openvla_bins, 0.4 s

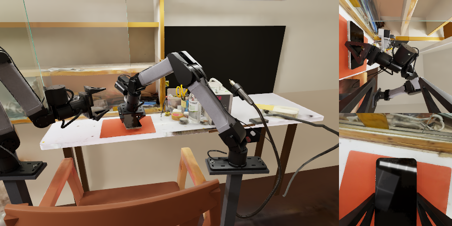R -197 31 1071, -23 64 73, 92 -10 38, 79. L -277 -56 899, 73 -30 62, -5 -92 -39, 91. Camera 475, 0 -92 -39

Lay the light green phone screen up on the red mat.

128 128 128 128 129 128 174 128 128 128 128 128 128 254
